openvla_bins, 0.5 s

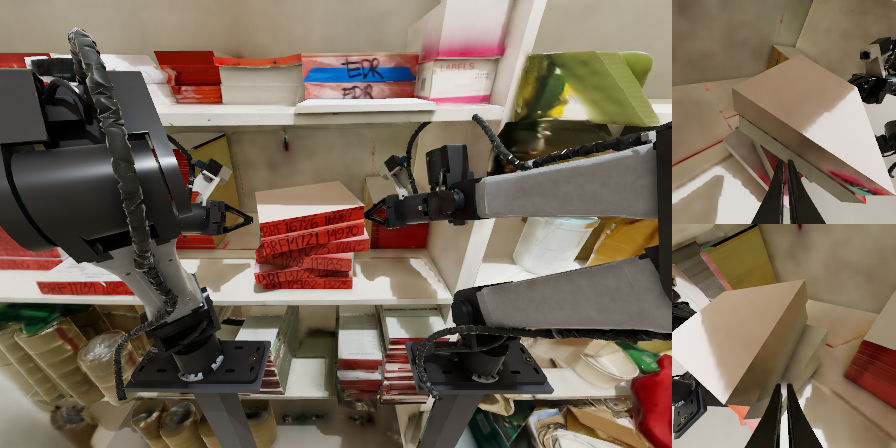R 78 -21 562, -74 8 67, 66 -7 74, 7. L -192 -8 531, 73 3 68, 68 1 -73, 6. Camera 430, 0 -87 -49

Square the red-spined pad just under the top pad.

117 135 116 118 104 127 23 141 125 136 135 146 128 20
